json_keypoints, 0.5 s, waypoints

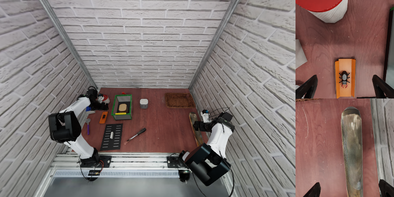R 218 -468 142, 42 -2 -91, -6 -100 0, 95. L 401 363 81, 27 0 -96, 2 -100 1, 94. Camera -52 -55 810, 62 -1 -78, 0 -100 1
{"right": {"points": [167.7, -465.7, 251.0, 220.9, -411.3, 141.9, 214.2, -525.6, 141.8]}, "left": {"points": [368.8, 362.6, 196.1, 402.8, 305.9, 81.0, 400.1, 419.5, 80.3]}}

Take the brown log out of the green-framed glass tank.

{"right": {"points": [167.7, -465.7, 251.2, 221.0, -411.6, 142.1, 214.2, -525.6, 142.0]}, "left": {"points": [368.1, 304.3, 309.6, 398.1, 243.0, 195.7, 393.8, 357.0, 190.4]}}
